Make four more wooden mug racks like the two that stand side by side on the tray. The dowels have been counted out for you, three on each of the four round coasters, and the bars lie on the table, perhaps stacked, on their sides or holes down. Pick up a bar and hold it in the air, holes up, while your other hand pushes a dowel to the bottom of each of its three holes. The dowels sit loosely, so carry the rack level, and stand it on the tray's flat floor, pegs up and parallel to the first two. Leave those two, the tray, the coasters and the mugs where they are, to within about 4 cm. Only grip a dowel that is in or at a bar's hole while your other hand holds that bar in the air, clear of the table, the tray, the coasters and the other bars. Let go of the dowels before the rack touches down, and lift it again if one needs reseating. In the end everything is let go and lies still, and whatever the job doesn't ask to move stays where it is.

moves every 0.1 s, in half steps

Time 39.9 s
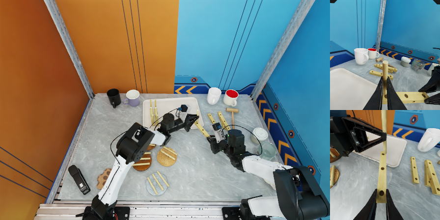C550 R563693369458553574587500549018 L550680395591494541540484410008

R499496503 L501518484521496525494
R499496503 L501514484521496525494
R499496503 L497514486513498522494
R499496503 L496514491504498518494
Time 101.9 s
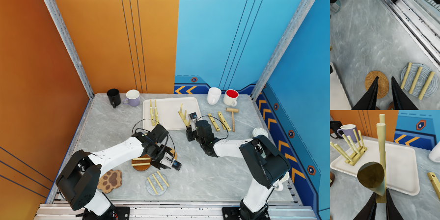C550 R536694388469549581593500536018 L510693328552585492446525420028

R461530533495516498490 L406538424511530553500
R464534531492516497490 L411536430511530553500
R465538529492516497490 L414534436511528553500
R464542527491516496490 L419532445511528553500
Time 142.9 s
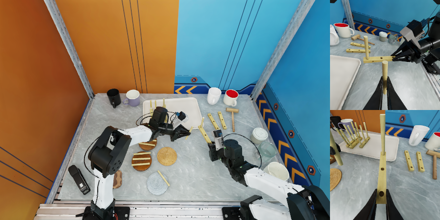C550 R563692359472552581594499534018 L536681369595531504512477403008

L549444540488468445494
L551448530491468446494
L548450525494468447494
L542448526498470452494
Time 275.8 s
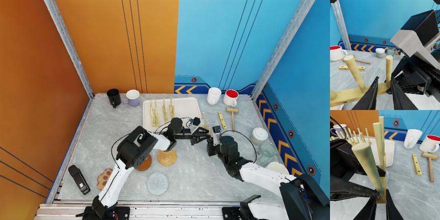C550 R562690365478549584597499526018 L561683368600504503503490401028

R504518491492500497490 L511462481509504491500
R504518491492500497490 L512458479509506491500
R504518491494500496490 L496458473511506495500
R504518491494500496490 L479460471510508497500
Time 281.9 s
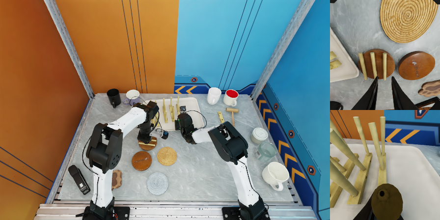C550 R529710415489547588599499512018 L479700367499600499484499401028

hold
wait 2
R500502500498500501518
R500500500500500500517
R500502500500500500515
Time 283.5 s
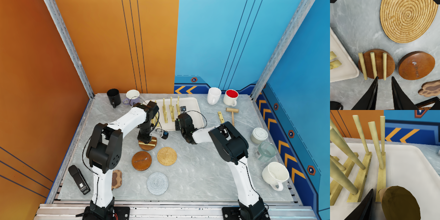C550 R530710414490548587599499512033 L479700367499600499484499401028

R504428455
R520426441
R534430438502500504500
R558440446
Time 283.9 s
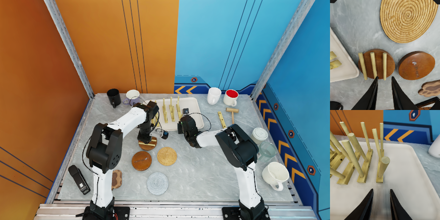C550 R533705403490550586599498513033 L479700367499600499484499401028

R572444461502504504500
R572450475504502504500
R579452483504502504500
R576454482504500504500
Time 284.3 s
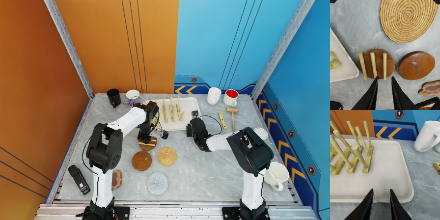C550 R546703397493553585600498509033 L479700367499600499484499401028

R573452481504498504500
R574452487506496504500
R577458493506494504500
R576464495505494502500
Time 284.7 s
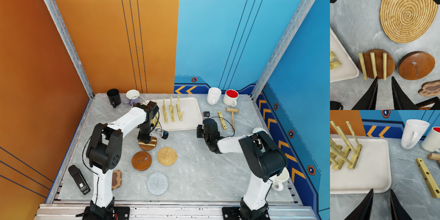C550 R561702394495554584600499506033 L479700367499600499484499401028

R576468500504494503500
R573470504505492502500
R572470506505492502500
R572478502505492502500
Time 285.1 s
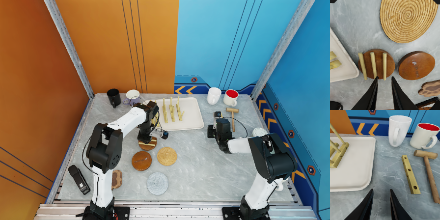C550 R575702394497556583600499504033 L479701367499600499484499401028

R570480501505490502500
R564480499505490502500
R541474502507490501500
R528474502509488500500
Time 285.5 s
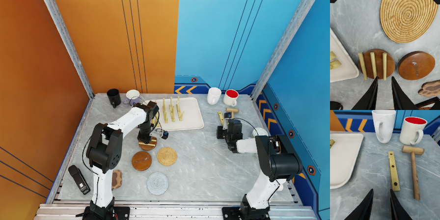C550 R588704393498557582600499503033 L479701367499600499484499401028

R523476502509488500500
R524478499509490500500
R528480502509492500500
R521482501509492500500
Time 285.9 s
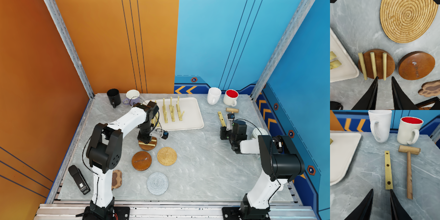C550 R592705393497556583600500504033 L479701367499600499484499401028

R514482502507492501500
R512486501507492501500
R512488501505492502500
R511490499504494500500
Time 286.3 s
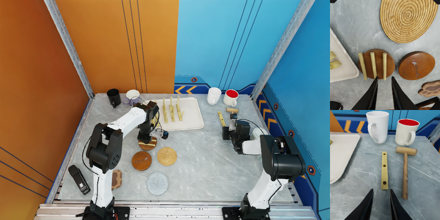C550 R595704393496555583600500505033 L479701367499600499484499401028

R511492499504494500500
R506494499504494500500
R502494499503494501500
R498494501503494501500
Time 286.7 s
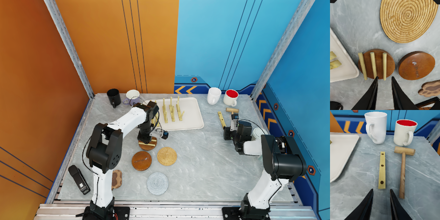C550 R596704392496554584600500505033 L479701367499600499484499401028

R498492501
R498492501
R498494501
R498494501
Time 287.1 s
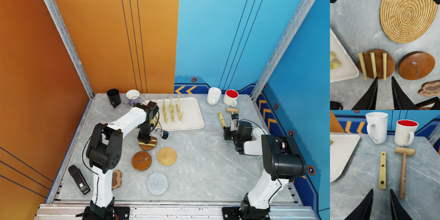C550 R596704392494554584600500507033 L479701367499600499484499401028

R498494501
R498494501
R501494502
R501494502
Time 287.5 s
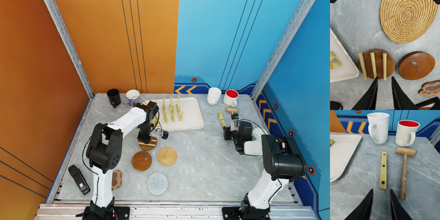C550 R596704392493554584600500508034 L479701367499600499484499401028

R501494502
R501496502
R501496502
R501496502
R501496502
R501496502
R501496502
R501496502
R501496502
R501496502
R501496502
R501496502
R501496502
R501496502
R498508514 L496518502
R495516525504500498500 L495534503499498498500
R494520528 L493538504
R494530523 L495538507
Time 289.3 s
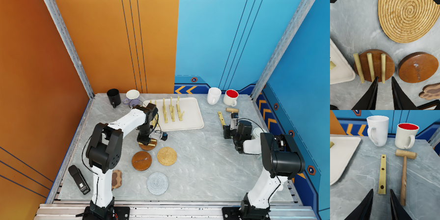C550 R596705395493552585600500508034 L478704366500600499485499401028

R493532517 L497536508
R493528517502500499500 L500538504
R492526515 L500538504
R490526512 L500534504
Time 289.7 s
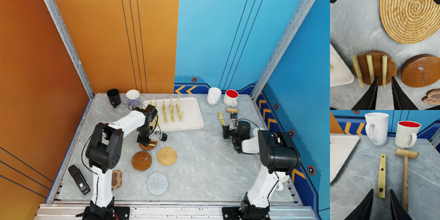C550 R596707397494551586600499508034 L478707367501600500486501401028

R490526512 L499528503
R490526512 L498526501
R492530511 L497526499
R491530509 L496524497
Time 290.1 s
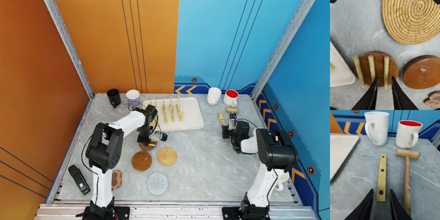C550 R596709398494550586600499508034 L478707367501600501486502401028

R492526506 L496524497495500503500
R491522504 L496522497
R492520502 L496512497
R492520502 L499504498
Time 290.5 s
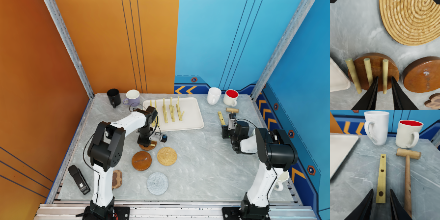C550 R596709399494550586600499508034 L478710367500600499486499401028

R492522502
R491522500
R493520499
R497510499
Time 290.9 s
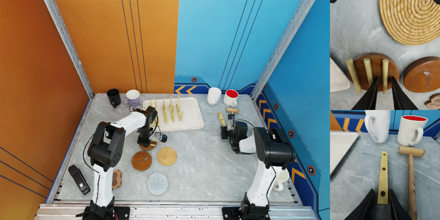C550 R595711399493551586600499508034 L478710367500600499486499401028

hold
hold
hold
R500502500500500500467 L500500500500500500472
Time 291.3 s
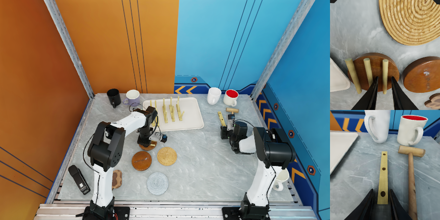C550 R595711399494551586600499508026 L478710367500600499486499401020

R500502500499498498467 L500500500500500500472
R500502500499498498483 L499500498500500500489
R500502500499498498484 L499500498500500500493
R499502498498498501484 L499500498500500500493
L499500498500500500493
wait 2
R500480496 L513470503496496487493
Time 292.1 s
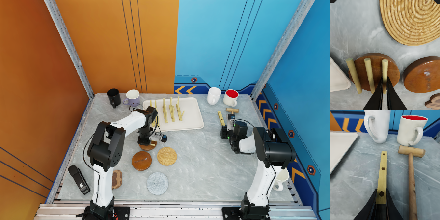C550 R595711399494551586600499508018 L478710367500600499486499401008

R496458493 L526442507492490470493
R484442472 L552424514489486456493
R472430458502498499490 L572414524490484449493
R458438438 L585426522490486449493
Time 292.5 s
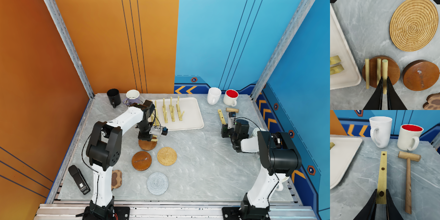C550 R593703396492550586600499510017 L484701370518598497491499400008

R450460422498496501490 L587442517487486451493
R457480423 L575462512484488459493
R461482423496500502490 L572470513483488462493
R460480424 L572466515486488462493
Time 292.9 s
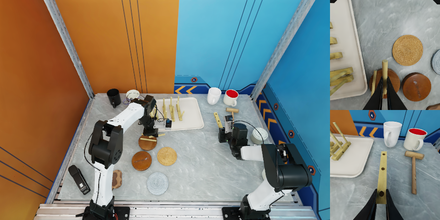C550 R584699385489551585599499514017 L494696373537593493496495400008

R458480420501500502490 L574460519489486461493
R458480420 L578458521489486461493
R462484420501502502490 L582456526490488458494
R462486420 L583458532492488457494
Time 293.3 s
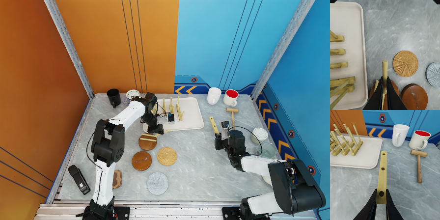C550 R577695375486550585599499517017 L501693375550586492501490401008

R464488420498504501490 L586456529492488457494
R466490419496504502490 L588454528494490456494
R468494418496506500490 L589452529494490456494
R487504442496508500490 L596446535494488452494
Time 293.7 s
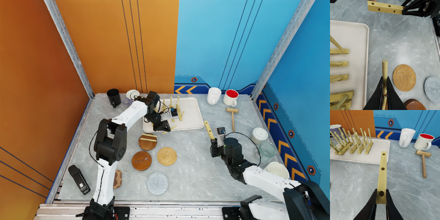C550 R566690362481548586598499522017 L511689377566575491506483402008

R505514466495510498490 L602442538495486449494
R521520485493512499490 L586448533496490457494
R520516490495510498490 L589444534497490454494
R515512490497508499490 L591446535494490452494
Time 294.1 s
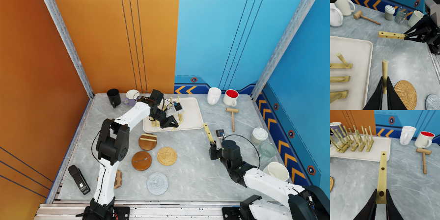C550 R566691360483550585598499520017 L522683382579561494509479403008

R514508493500508500490 L578454530495492458494
R513506494 L584456529494492456494
R507500496 L589454531492490453494
R503494501 L576458527495492460494
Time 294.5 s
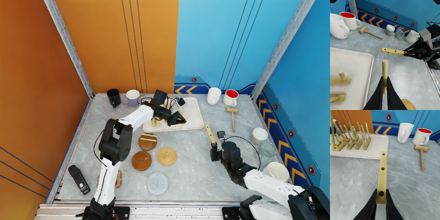C550 R568693359486551585598498517017 L531679385588548497511473404008

R498492501 L579456528497492454494
R498496501 L581454529497490450494
R498496501 L585460527496488444494
L587466521496488439494
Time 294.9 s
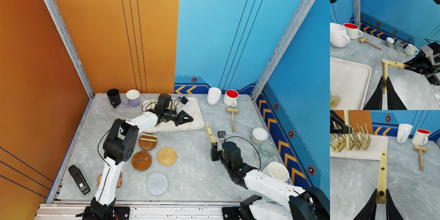C550 R568693359487551585599498517017 L542679388596528501512464408008

L579468514500488442494
R498498501 L566462512504488446494
L547452512510488457494
L536448513512490465494
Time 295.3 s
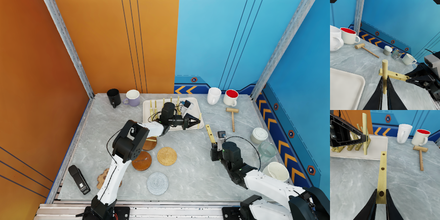C550 R568693359486550585599499516017 L551682388599512504509456410008

L530452512513490471494
L530466510511492477493
L528474506508494480494
L528478506508496485494
